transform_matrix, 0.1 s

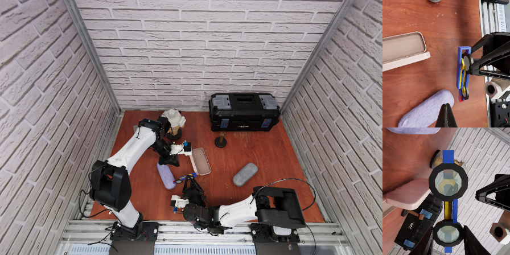R 188 66 143, 97 22 -13, 0 50 87, 37. L 245 129 179, -20 -50 -85, -98 2 22, 0. Camera -116 73 900, 62 -1 -78, 1 -100 2
right matrix: -0.260 0.003 0.966 0.188 0.838 0.498 0.224 0.066 -0.480 0.867 -0.132 0.143; gripper: 0.037
left matrix: 0.088 -0.976 -0.199 0.245 -0.868 0.022 -0.495 0.129 0.488 0.216 -0.846 0.179; gripper: 0.000

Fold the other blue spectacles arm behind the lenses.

right matrix: -0.271 0.024 0.962 0.188 0.845 0.484 0.226 0.063 -0.461 0.875 -0.151 0.141; gripper: 0.023
left matrix: 0.121 -0.974 -0.189 0.247 -0.865 -0.010 -0.501 0.128 0.486 0.224 -0.845 0.178
